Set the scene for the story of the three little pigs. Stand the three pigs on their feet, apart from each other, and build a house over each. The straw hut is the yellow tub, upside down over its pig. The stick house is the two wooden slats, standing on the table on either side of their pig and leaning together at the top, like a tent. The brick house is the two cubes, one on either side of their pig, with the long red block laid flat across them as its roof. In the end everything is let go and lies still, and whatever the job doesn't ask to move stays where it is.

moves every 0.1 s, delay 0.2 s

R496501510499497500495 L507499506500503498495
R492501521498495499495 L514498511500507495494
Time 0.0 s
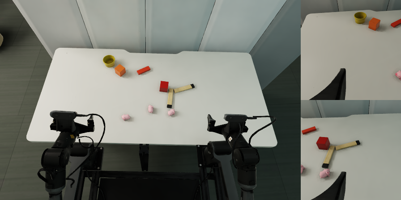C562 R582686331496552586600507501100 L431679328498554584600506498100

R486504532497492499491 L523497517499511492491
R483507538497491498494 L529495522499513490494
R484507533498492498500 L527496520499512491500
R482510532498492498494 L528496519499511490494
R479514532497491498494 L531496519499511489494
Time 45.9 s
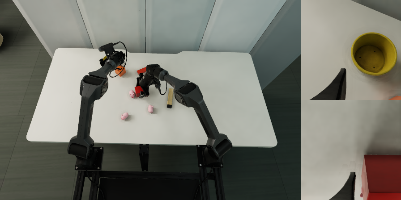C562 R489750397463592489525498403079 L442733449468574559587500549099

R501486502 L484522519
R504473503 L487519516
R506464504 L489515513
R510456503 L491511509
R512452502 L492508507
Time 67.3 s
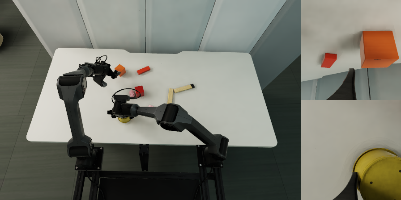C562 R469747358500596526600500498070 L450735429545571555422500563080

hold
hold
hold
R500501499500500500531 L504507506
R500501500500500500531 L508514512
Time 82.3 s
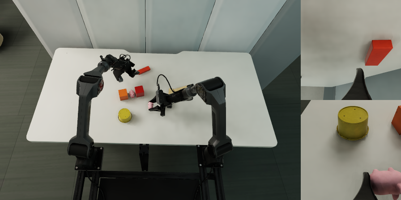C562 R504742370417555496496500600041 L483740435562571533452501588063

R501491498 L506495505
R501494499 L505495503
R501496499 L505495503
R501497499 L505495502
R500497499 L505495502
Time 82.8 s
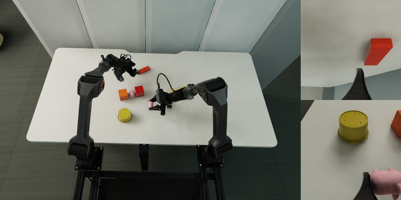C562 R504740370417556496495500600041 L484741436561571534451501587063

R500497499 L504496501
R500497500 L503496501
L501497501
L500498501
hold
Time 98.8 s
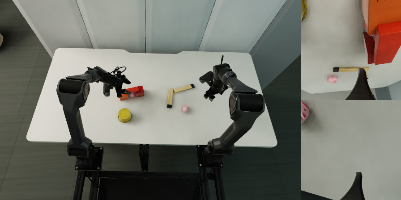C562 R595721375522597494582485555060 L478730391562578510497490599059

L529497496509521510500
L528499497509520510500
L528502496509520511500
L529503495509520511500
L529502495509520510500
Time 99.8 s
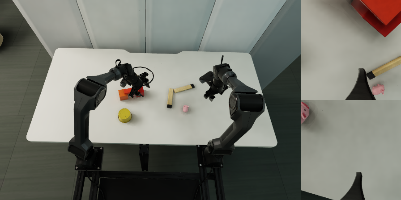C562 R595721375522597494582485555060 L499730387543590499556474579059

L529501493508520511500
L528501493508520511500
L528501493508520510500
L528501493508521510500
L528501493508521510500
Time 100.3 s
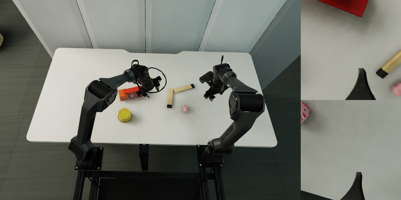C562 R595721375522597494582485555060 L510731385529596500580475555059

L528501493509521511500
L528500493509521511500
L528500493509522511500
L528500494509521511500
L525500494508520510500
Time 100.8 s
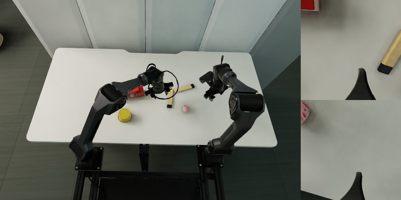C562 R595721375522597494582485555060 L523733382515599505596484524059

L519499495507515507500
L515498495505513506500
L514498496505511505500
L513498497504510505500
L512498496504509504500
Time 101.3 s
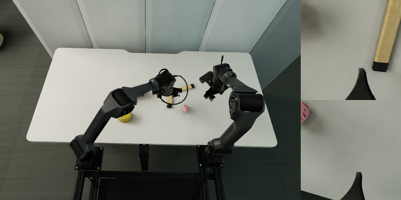C562 R595721375522597494582485555060 L530734381507599512600492502059

L509498496503506503500
L509497497503506503500
L510497497503506503500
L511497496503507503500
L509497496503506502500
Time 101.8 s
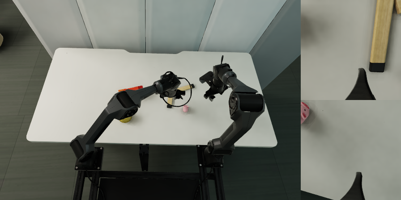C562 R595721375522597494582485555060 L533734380504599515600497492059

L506497496502504501500
L504497497
L503497498
L503497498
L503497498
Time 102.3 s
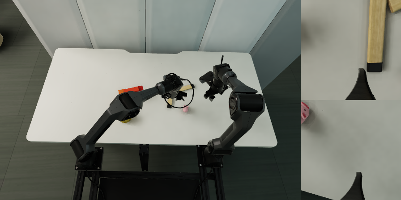C562 R595721375522597494582485555060 L535734379503599517599500488059

L503497498
L502497499
L501497500
L501498501
L500498501
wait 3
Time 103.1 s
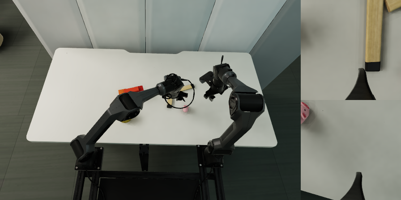C562 R595721375522597494582485555060 L536734379503598517599499487059

L500508502
L501516504
L501526506
L500535507
L501538509
L500538510
L499533509
L499528508
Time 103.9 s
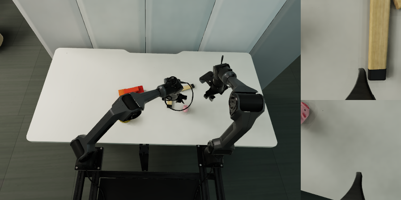C562 R595721375522597494582485555060 L536744380502599517599500486059

L499521507
L500516507
L501511506501499499490
L501507505501499499490
L500504505501499499494
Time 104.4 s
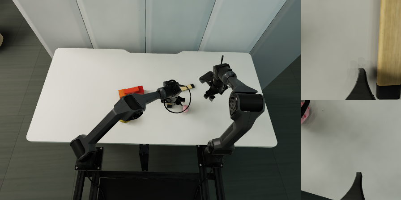C562 R595721375522598494582485555060 L535752381501599516599501487055

L500503504
L500504504
L500504504
L500503503
L499503502
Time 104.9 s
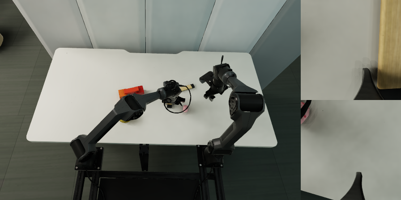C562 R595721375522598494582485555060 L536752382502599517599501486049

L499502501500500500467
L500501500499500500467
L500501500499500500481
L500501499499500500490
L499501499499500500490
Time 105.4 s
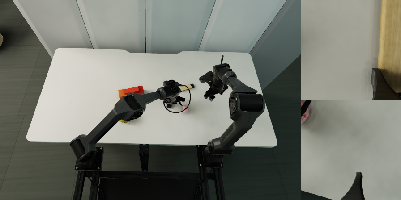C562 R595721375522598494582485555060 L536753383502598517599500487028

L499501498499500500490
L499495499
L499489499
L499480499
L500470499
L500463500
L501460500
L502470500
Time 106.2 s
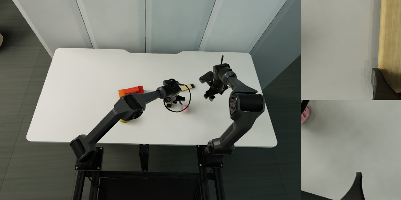C562 R595721375522598494582485555060 L535750383501599516599501487027

L502481500
L502488499
L501491499
L501491499
L501491499
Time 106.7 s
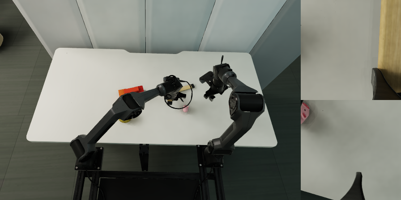C562 R595721375521598494582485555060 L535743383502599517599500487027

L502492499
L501495499
L501498499
hold
hold
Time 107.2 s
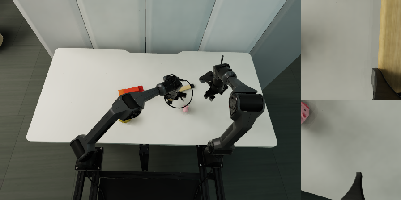C562 R595721375521598494582485555060 L535741383503598517599500487027

hold
R497501502502504501500 L492497505501498500490
R493502505503508501500 L483494511501496500490
R489503507504513501500 L471491517501493500490
R485504509505516501500 L464490523501490499490
R486505508504514501500 L467492523501491499490
R483507509504517501500 L469493523501491498490
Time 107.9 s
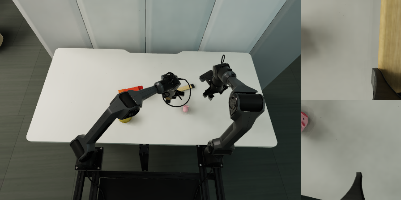C562 R593721377521598497588483545060 L529738385501599516600501491027

R480509511504520501500 L469493522501491498490
R477509513505524501500 L469493520501491498490
R477510513506525501500 L467492521501491499490
R477509513506525501500 L469492520501491499490
R477510513506525501500 L471493519501492499490
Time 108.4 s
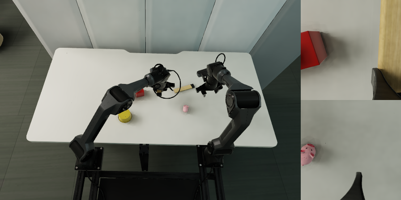C562 R587723381520598498596481521060 L517734393500598517600500501027

R477509513506525501500 L472494517501492499490
R477509513507525501500 L473495515501492499490
R477509513507525501500 L476496514501493499490
R478509513506525500500 L478496513501494499490
R478510513506524500500 L479497513501494499490
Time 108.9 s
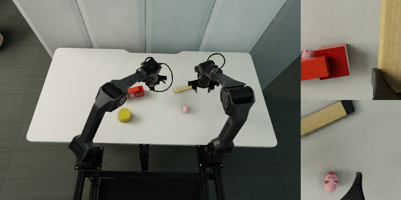C562 R578726387519598501597482481060 L505729401498598518599499512027

R479509513506524500500 L480497512501494499490
R479509512506524500500 L482497511501495499490
R479509513506525500500 L484498509500495499490
R479509513506525499500 L486499508500496499490
R480510512506525499500 L487499507500496499490
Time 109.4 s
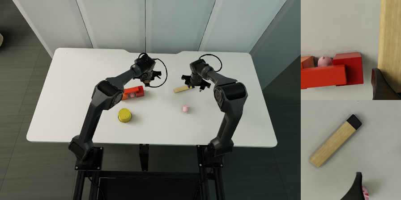C562 R570728393519598504586485451060 L499727405498598519598499518027

R480509511506524499500 L487499507500496499490
R481509510505524499500 L487498506500497500490
R481509510505524499500 L490500504
R483509508504522499500 L493501503
R488508505502517499500 L496501501
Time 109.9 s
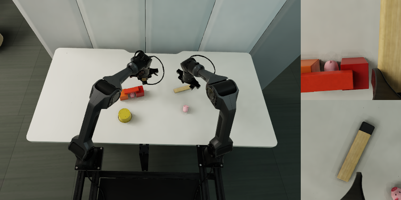C562 R560731400520598508562494422060 L495726407499598519598497522027

R491507503502514498500 L496502501
R493506502501512498500 L496502501
R493506501501511498500 L496502501
R493506501500510498500 L497502501
R497505499500506497500 L498501500
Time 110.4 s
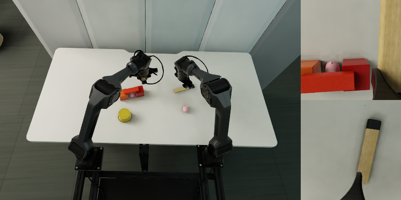C562 R555732403521597509544499410060 L495726408498598519597497522027

R497505499500506497500
R496505499500507498500
R495506500500508498500
R497505499499505498500
R499505497498503497500
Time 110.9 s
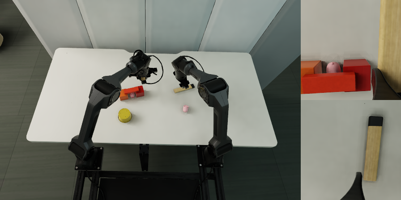C562 R553733405522597510535502407060 L494726408498598519597497523027

R501504496498501497500
R501504495498500497500
R502504496498500497500
R502504496498500497500
R502504496
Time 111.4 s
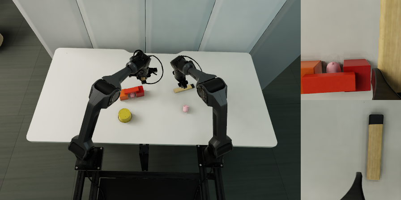C562 R552733405522597510532502405060 L494726408498598519597497523028

R501502498
hold
hold
hold
hold
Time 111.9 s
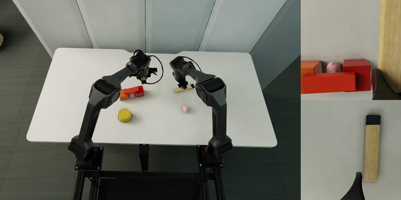C562 R552734404525597508532500405060 L494726408498598519597497523028

R502508501
R504517503
R506527504
R509533504
R510535505
R511534505
R510529504
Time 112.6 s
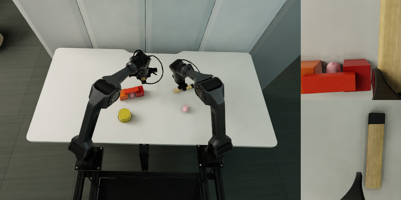C562 R554743405525597508533499406060 L494726408498598519597497523028

R508525503
R507519502
R505514501
R504509501501500501490
R504506500501500501490
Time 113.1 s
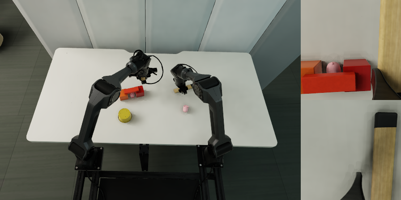C562 R556752406525596508533499405060 L494726408498598519597497523028

R503504500500500501494
R503503500
R503502500
R503502500
R502502500
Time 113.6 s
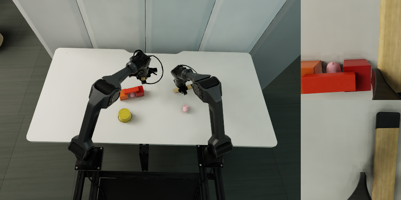C562 R556753406525597508533500406050 L494726408498598519597497523028

R501501499
R500501499500500500467
R500501499500500500467
R499500499500500500480
R499500499500500500490
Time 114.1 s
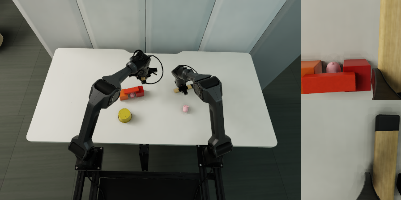C562 R557753406525597508532500405027 L494726408498598519597497523028

R499500499500500500490
R499500499500500500490
R500494500
R500488500
R500479499
R500470499
R501466499
R501465500
R500474501
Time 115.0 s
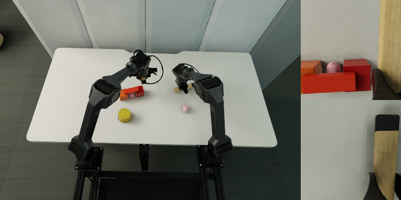C562 R558748405525597508532500405027 L494726408498598519597497523028

R499482503
R498489503
R498491503
R498491503
R498491503
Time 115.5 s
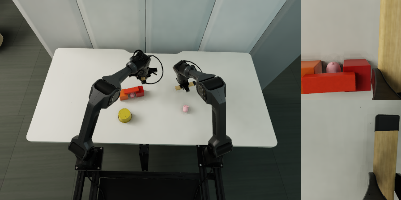C562 R558743405525597507532499405027 L494726408498598519597497523028

R499492503
R499495502
R499498501
hold
hold
